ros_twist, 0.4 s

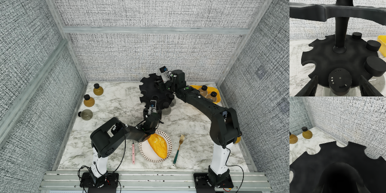R 519 -18 252, 70 61 -39, 65 -76 -1, 38. L 394 7 133, 96 -15 -22, -14 -99 4, 68. Camera -126 66 888, 63 0 -77, 0 -100 0

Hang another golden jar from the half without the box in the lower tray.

right_twist: {linear: {x: 0.000, y: 0.000, z: 0.000}, angular: {x: 0.00, y: 0.00, z: 0.00}}
right_gripper: {position: 0.032}
left_twist: {linear: {x: 0.048, y: 0.122, z: 0.029}, angular: {x: 0.00, y: -0.02, z: 0.20}}
left_gripper: {position: 0.068}
